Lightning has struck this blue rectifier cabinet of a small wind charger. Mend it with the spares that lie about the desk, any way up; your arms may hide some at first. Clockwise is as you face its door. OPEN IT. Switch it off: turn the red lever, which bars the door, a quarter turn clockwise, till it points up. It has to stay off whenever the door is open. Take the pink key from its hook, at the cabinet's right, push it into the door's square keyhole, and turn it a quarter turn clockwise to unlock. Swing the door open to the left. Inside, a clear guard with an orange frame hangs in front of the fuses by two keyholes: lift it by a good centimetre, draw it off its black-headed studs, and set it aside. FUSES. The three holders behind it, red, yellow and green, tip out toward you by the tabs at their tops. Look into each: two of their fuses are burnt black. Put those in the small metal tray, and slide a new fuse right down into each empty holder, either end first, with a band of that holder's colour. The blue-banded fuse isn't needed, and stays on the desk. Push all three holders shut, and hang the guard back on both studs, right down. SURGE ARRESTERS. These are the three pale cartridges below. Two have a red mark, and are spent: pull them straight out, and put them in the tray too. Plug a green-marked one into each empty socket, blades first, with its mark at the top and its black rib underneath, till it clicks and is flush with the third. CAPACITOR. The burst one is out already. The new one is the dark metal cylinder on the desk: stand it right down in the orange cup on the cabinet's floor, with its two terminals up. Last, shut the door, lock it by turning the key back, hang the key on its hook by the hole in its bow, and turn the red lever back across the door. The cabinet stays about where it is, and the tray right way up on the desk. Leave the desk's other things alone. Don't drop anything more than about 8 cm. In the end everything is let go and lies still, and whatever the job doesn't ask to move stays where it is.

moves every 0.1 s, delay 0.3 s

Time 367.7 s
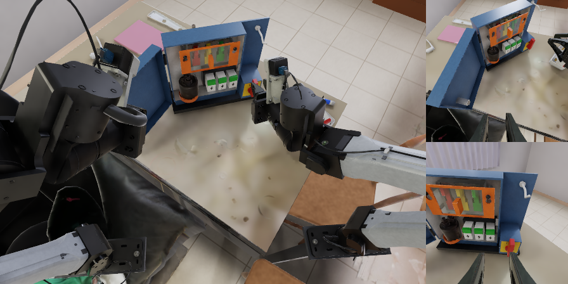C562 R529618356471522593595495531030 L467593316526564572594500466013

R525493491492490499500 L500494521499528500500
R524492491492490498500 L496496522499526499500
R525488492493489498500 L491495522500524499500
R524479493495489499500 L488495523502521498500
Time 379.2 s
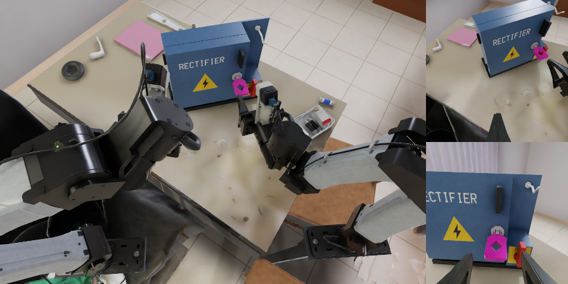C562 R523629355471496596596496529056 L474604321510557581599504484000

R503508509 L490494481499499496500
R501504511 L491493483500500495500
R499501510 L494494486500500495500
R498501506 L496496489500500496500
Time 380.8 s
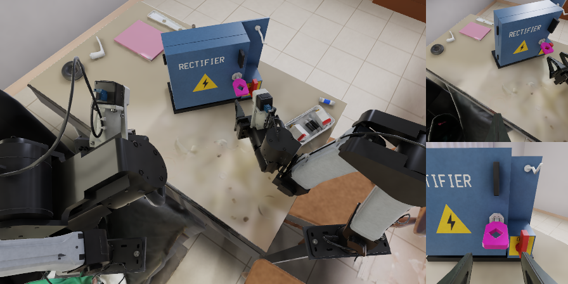C562 R523636357475497597597499525056 L464599308508557582600500490000

L501503498
L502504499
L501504499
L501504499
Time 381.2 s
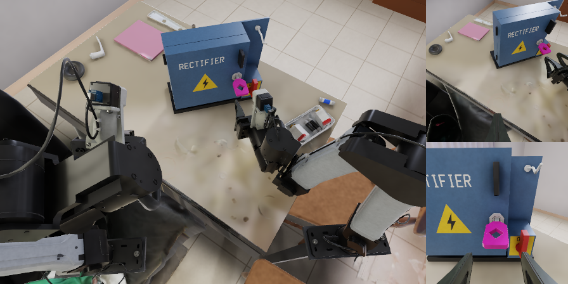C562 R523636357475497597597499525056 L464598307510557582599498489000

L501503500
L500503500
L500503500
L500502500
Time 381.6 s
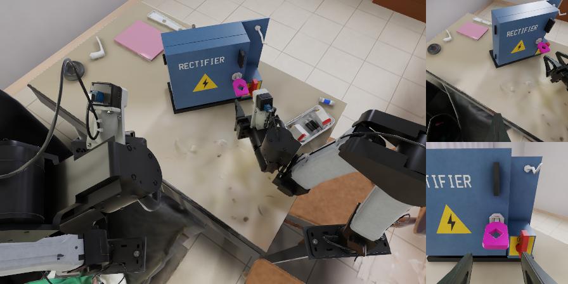C562 R523636357475497597597499525056 L464598307510557581599498489000

hold
hold
hold
hold
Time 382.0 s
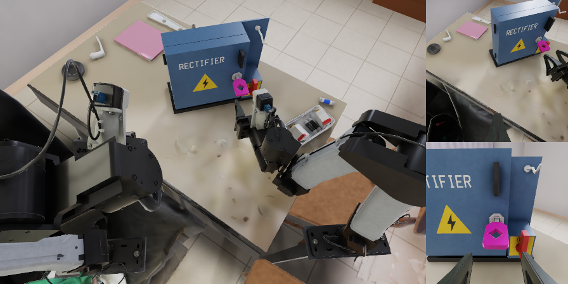C562 R523636357475497597597499525056 L464599307510558581599499488000

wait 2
R499501506
R498500513
R496499518
R493495522
R493494516
R493494515
R493494515
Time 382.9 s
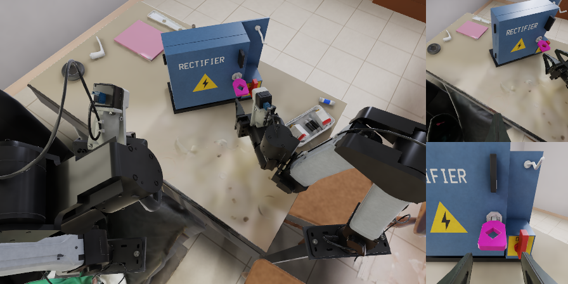C562 R523637360475498597597498525056 L464599307510558581599499488000

R493494516
R494494512
R495494511
R495494512
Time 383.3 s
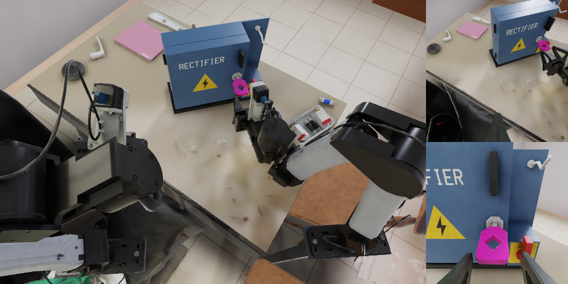C562 R522637364475498597597498525056 L464599307510558581599499488000

R495494513
R495494513
R495494511
R496494509
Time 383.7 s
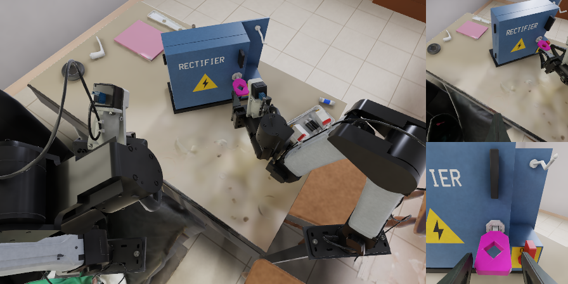C562 R521637366474498597597498526056 L464599307510558581599499488000

R497494507
R497494506
R498494506
R498495504
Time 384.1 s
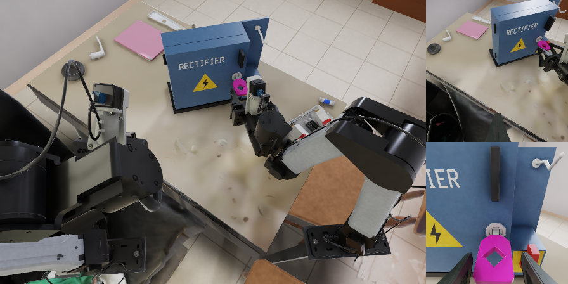C562 R520637368474498597597498526056 L464599307510558581599499488000

R499498503
hold
hold
hold
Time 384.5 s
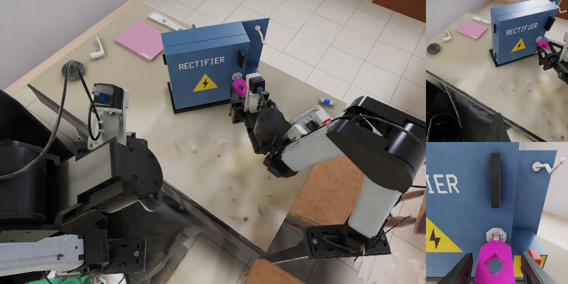C562 R520636369474497597597499526056 L464599307510558581599499488000

hold
R500500500500500500468
R500500500500500500468
R500500500500500500485
